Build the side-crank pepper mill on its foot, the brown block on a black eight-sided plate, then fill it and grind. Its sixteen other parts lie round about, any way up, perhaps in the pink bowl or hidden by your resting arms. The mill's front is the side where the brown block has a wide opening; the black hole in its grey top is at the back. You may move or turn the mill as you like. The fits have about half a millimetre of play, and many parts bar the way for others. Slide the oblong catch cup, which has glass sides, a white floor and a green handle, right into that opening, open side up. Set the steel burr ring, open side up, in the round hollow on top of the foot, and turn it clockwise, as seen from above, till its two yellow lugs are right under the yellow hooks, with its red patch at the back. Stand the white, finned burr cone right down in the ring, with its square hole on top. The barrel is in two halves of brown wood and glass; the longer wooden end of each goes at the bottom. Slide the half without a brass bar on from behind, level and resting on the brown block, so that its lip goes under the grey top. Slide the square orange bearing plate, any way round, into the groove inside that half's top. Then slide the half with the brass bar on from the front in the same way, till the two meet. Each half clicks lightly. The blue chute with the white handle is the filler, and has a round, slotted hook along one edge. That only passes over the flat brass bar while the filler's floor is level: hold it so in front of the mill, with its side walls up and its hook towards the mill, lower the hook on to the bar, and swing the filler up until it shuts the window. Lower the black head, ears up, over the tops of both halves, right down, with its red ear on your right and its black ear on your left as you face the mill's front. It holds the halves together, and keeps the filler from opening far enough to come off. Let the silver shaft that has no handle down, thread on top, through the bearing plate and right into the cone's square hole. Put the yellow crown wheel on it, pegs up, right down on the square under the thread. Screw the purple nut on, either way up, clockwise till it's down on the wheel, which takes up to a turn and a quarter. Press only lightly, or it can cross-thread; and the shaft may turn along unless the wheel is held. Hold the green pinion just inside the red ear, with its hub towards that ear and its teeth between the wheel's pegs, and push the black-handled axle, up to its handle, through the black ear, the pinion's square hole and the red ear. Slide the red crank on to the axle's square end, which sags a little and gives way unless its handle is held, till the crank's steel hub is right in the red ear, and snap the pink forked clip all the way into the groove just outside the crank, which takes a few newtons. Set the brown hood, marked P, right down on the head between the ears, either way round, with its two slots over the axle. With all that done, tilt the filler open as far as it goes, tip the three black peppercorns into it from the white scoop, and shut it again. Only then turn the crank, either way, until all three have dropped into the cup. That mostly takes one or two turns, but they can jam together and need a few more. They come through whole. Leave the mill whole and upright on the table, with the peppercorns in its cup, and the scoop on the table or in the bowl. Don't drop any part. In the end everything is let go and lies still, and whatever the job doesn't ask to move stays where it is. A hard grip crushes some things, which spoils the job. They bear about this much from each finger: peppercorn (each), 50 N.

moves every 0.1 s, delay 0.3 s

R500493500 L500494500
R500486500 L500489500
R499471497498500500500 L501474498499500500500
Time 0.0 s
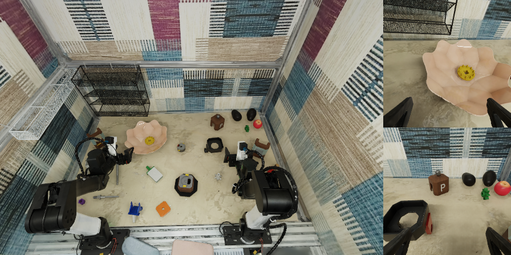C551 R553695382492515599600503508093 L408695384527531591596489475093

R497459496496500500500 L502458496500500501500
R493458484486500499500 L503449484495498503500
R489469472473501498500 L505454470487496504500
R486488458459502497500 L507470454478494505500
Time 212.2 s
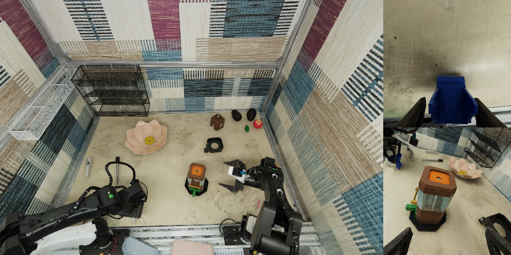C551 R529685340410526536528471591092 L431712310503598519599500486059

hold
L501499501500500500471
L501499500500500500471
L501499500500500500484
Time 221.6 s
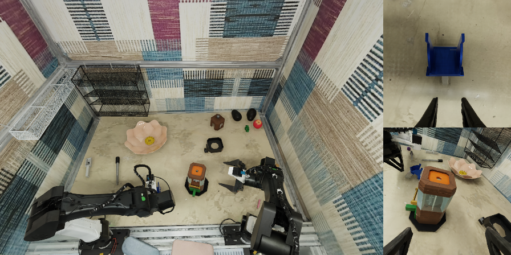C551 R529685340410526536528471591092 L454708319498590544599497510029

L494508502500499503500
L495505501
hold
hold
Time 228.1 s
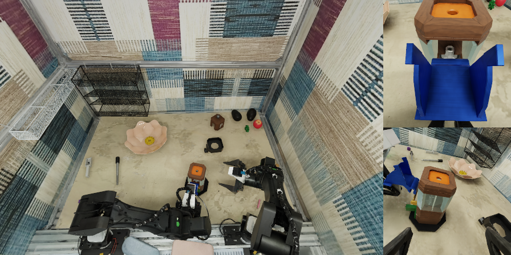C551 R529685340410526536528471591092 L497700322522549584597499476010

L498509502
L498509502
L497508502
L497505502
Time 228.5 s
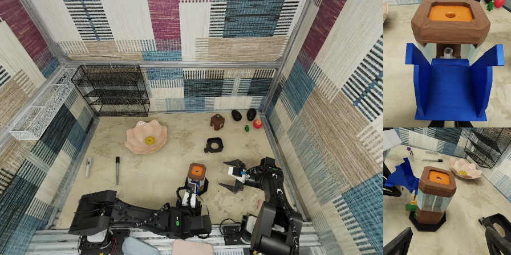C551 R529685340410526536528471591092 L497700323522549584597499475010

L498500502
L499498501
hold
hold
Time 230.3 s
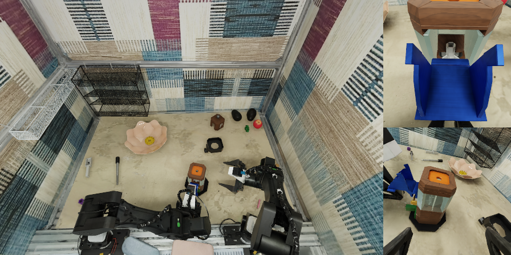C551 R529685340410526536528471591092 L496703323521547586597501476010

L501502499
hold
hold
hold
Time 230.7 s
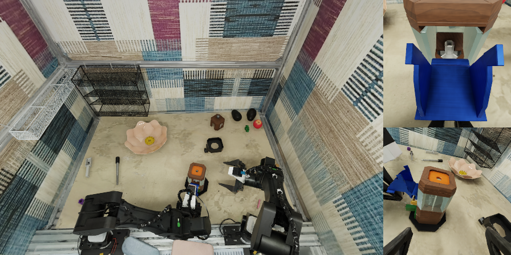C551 R529685340410526536528471591092 L497704323522548585597500475010

hold
hold
L499498501
L499498501
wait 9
L500498500
L500497500
L500497500
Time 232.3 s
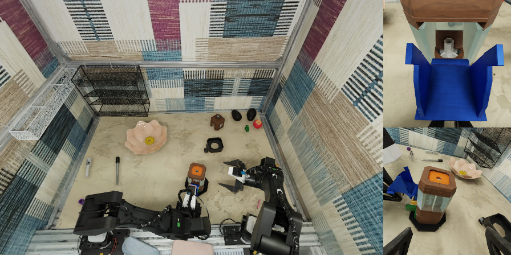C551 R529685340410526536528471591092 L497705323522549585597501475010

L500497500
L500498500
hold
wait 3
L500501500
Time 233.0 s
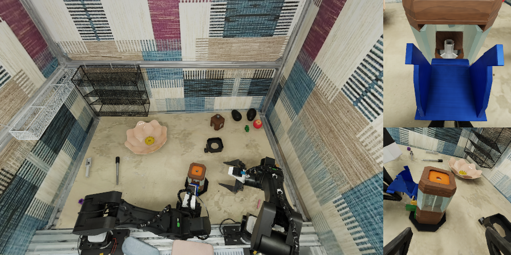C551 R529685340410526536528471591092 L497704323522549585597500475010

L500503500501499500491
L500505500
L500507501
L500510501
L500513501
L500514501
L500516501
L500515501
L500513501
L500511501
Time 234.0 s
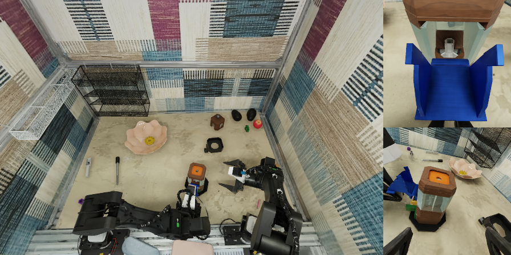C551 R529685340410526536528471591092 L497705323523548585597499475010

L500510501
L500511501
L500510501
L499509501
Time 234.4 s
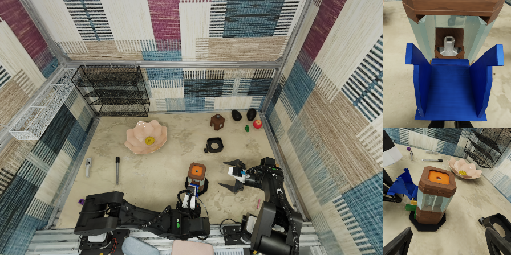C551 R529685340410526536528471591092 L497706323523548585597499475010

L499505501
hold
hold
hold
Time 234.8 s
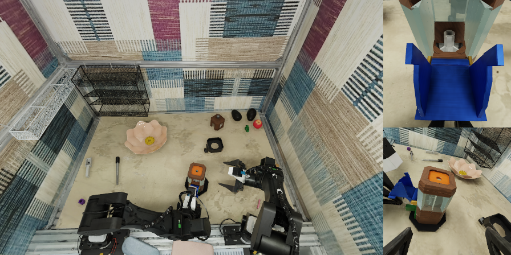C551 R529685340410526536528471591092 L497708323522549585597501475010

L499500500499500500514
L499500500499500500508
L499500500499500501506
hold
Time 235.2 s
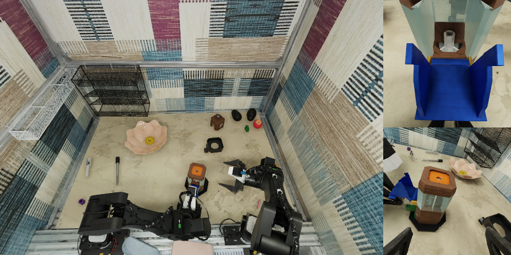C551 R529685340410526536528471591092 L497708323522548585597500475010

hold
hold
hold
L501496496
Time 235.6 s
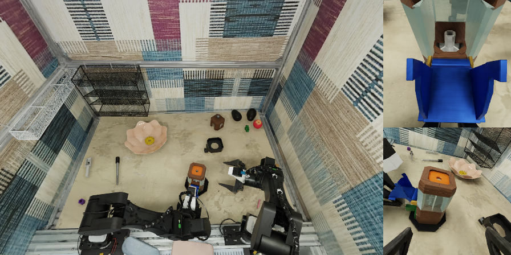C551 R529685340410526536528471591092 L497708323521548585597501475018

L502493494
L501487492
L502481491
L502476491
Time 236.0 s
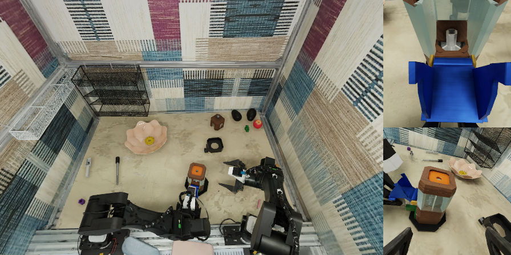C551 R529685340410526536528471591092 L496709323520549585597502476018

L502471493500501497500
L502468498501501496500
L502468502501500496500
L503469504501500497500
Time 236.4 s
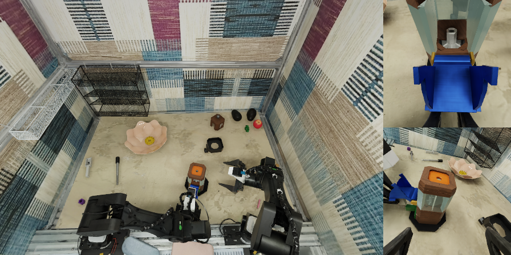C551 R529685340410526536528471591092 L495707321519550585597504476018

L504469506
L505470509
L504471512
L505473515
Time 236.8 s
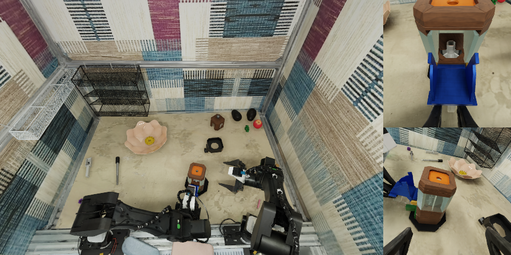C551 R529685340410526536528471591092 L496701321520549585597502476018

L505476515
L507479516
L508481516500503498500
L509483514499503498500
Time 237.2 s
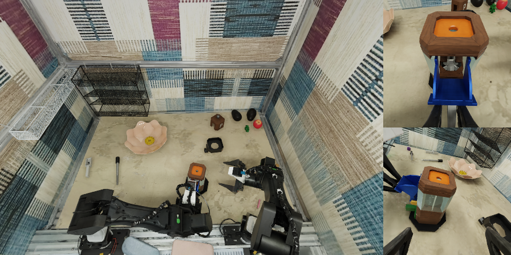C551 R529685340410526536528471591092 L496695325519548585597502477018

L509485513499503497500
L508486510500502497500
L508487508500502497500
L507487504500502497500
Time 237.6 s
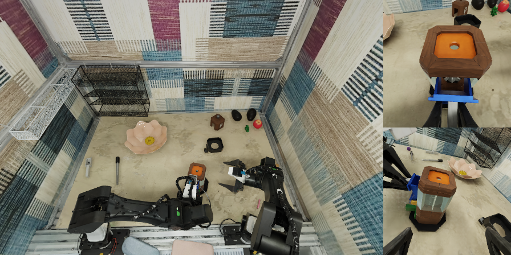C551 R529685340410526536528471591092 L497693330519549585597503477018

L507487503500502497500
L506488502500502497500
L506488502500502497500
L506488501500502496500
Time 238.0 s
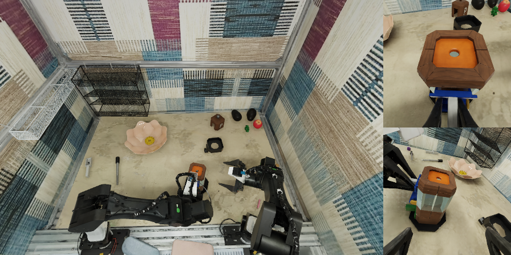C551 R529685340410526536528471591092 L498693331519549585597503477018

L506488501500502496500
L506489501500501496500
L505490500500501496500
L504493500
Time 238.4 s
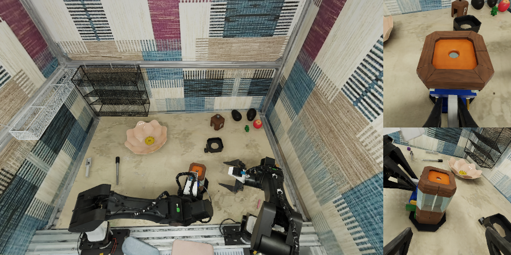C551 R529685340410526536528471591092 L498693332519549585597504476018

L502496500
hold
hold
hold
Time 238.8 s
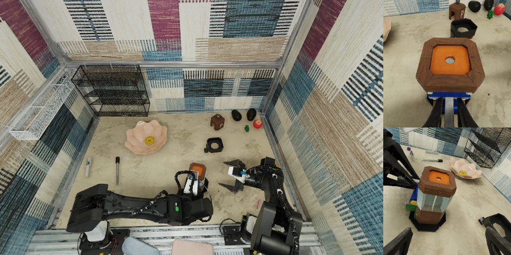C551 R529685340410526536528471591092 L499690332521549584597501475018

L500498496
L500496492
L497490482
L492485473
L489484469
L487486472
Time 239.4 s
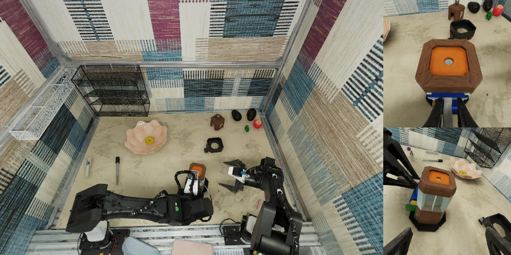C551 R529685340410526536528471591092 L500689331522549584597499475018

L486493484501498503500
L485501494502497505500
L487504499502497505500
L489505500502498505500
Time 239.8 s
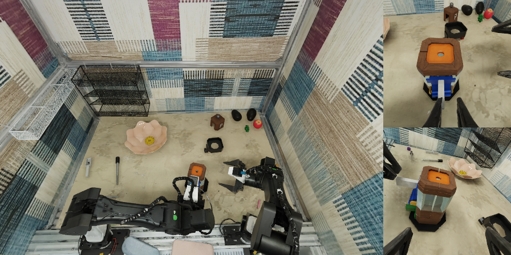C551 R529685340410526536528471591092 L500683322526549583596496473018

L491504499502498504500
L492504499502499504500
L493504499501499504500
L495504499501499503500
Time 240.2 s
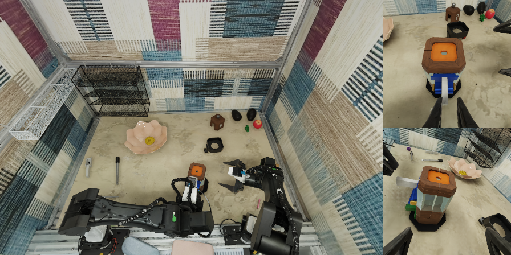C551 R529685340410526536528471591092 L498683322524549584597497474018

L496504499
L498503499
L500504500
L500504500
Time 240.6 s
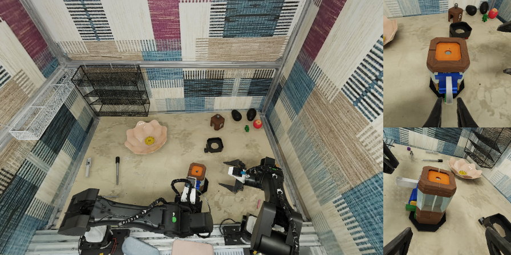C551 R529685340410526536528471591092 L497683322522548585597499475018

L500504500
L500503500
L500503500
L501503500
L500503500
L501503500
L501503500
L501502500
hold
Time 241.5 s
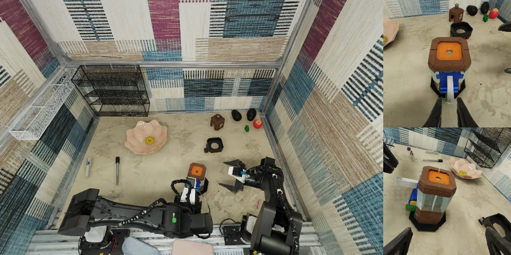C551 R529685340410526536528471591092 L496683321521548585597500475018

hold
hold
R500504503495500497460 L500499498
R500507506490500495460 L499499495501501499500
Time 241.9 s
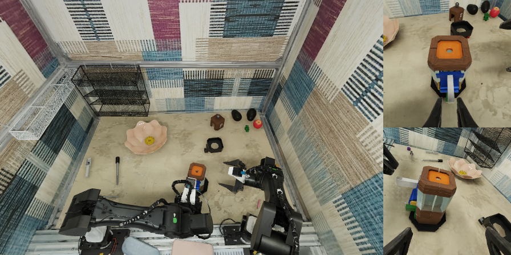C551 R529685340410526536528471591092 L496684321521548585597501475018

R503516515478504489460 L497497486504501499500
R506523524469507483469 L495496479507501498500
R511527534463514478478 L493492473510501497500
R517530540461521474493 L489491471512500497500
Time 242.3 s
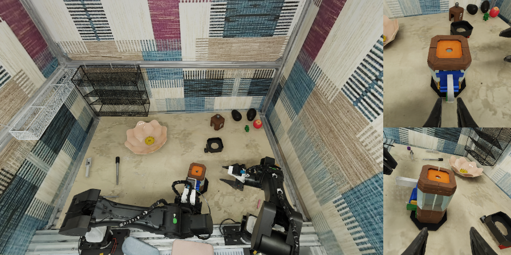C551 R529686340411529535528475593048 L496684321521548585597501475018

R521528546463530473500 L488491476511499498500
R524526551466537472500 L487493480511498499500
R524519556472543474500 L489495489508497499500
R525514561478548475500 L492493494506497499500
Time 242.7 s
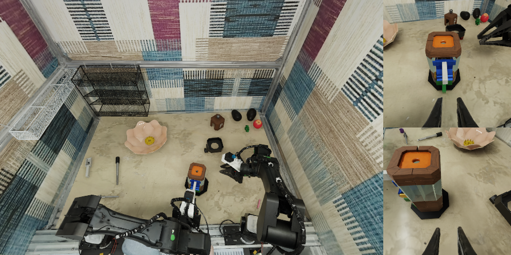C551 R530692348421555527533501594022 L496683311527540588596500471018

R524506562486551478500 L495491498504498498500
R523499564492553480500 L498490500503498498500
R520493559499550485500 L499491500
R518488556503547488500 L499492500
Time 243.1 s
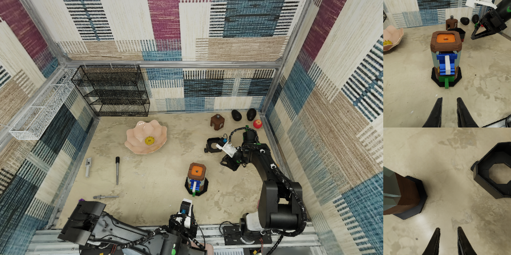C551 R535698364451582529569515571022 L493683306526534591596501472018

R515487548507541491500 L500493500
R512487544508536493500 L500494500
R509492538509528495500 L501495500
R507497535509522496500 L500497500
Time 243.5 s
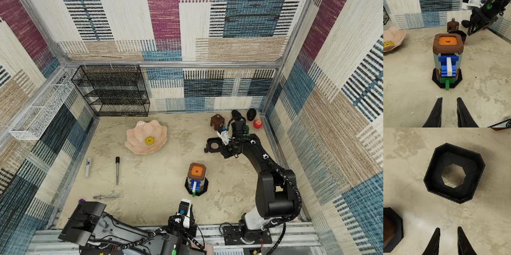C551 R538698376475589538591508541022 L493683306525532591596500474018

R506501530508515497500
R504501527508509498500
R502496523508506498500
R501492520508504498500
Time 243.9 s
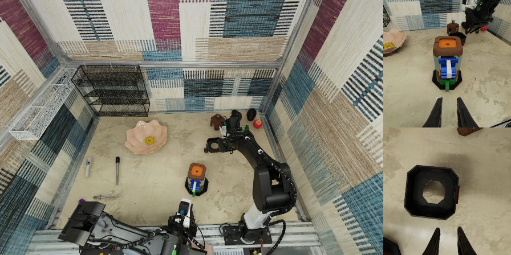C551 R539699384490589544598503517022 L493681306525531592596501474018

R501491517507504498500
R501492516507503498500
R501492516507503498500
R501492515507503498500
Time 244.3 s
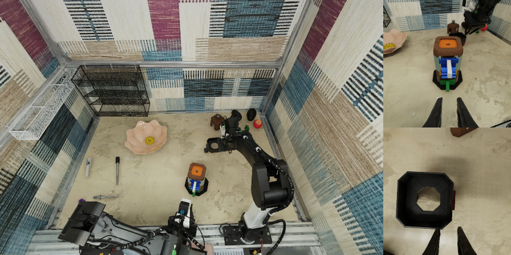C551 R540701386491589545599502515022 L493681306525531592596501474018

R500493513506502498500
R500494510504501499500
R500496506
R501499502
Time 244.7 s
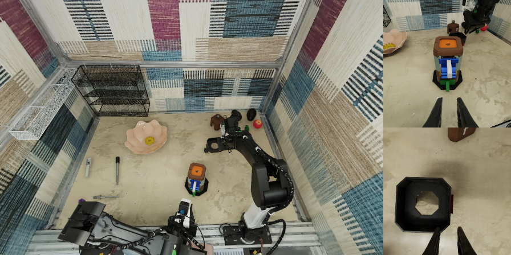C551 R540700388493588548599501513022 L493681306525531592596501474018

hold
R500501498
R500501498
R500501498
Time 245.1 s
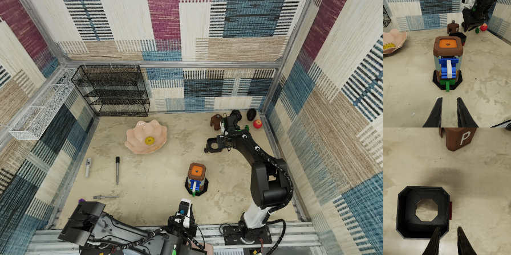C551 R540698390494586551599500513022 L493681306525531592596501474018

R500501498
R500501498
R500501498
R500501498
R500501498
R500505500
R500508502
R501515506
R501522510500501500500
R501524512
R500524512
R501518511
R501513509
R501508506
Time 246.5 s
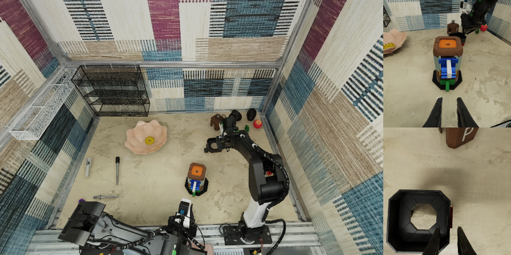C551 R540704393494587549599499513022 L493681306525531592596500474018

R501506503
R502505501
R502505500
R502506499
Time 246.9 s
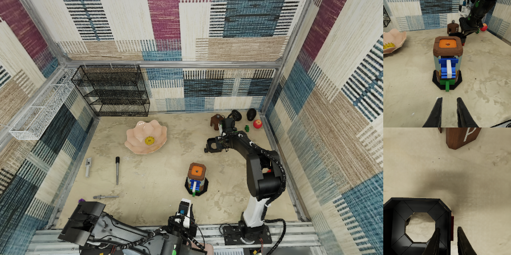C551 R539707395494586550599500513022 L493681306525531592596500474018

R502506499
R502506499
R501503500
hold
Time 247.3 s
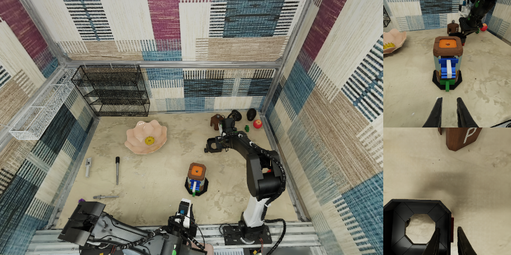C551 R539707395494586551599500513022 L493681306525531592596500474018

hold
hold
R501500500499500500478
R500500500499500500478
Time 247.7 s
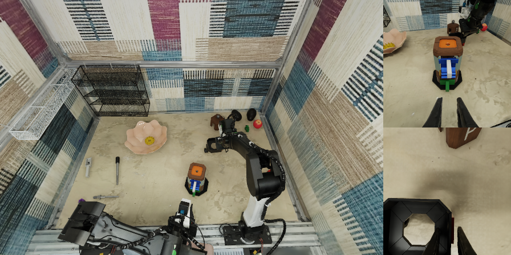C551 R539708395494586551599500513022 L493681306525531592596500474018

R501493499500500500493
R501486499
R501476499
R501466499
